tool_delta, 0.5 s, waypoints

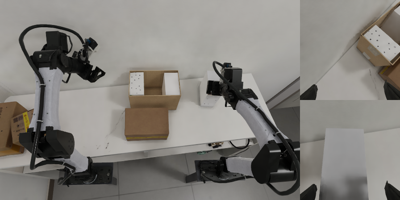R 350 739 468, 12 74 66, 99 -7 -10, 90. L -225 611 473, 43 75 50, 77 -2 -64, 91. Camera 920, 1 89 46, 100 -2 0

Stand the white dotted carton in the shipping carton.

R508495491507504502501 L500500500500500500501
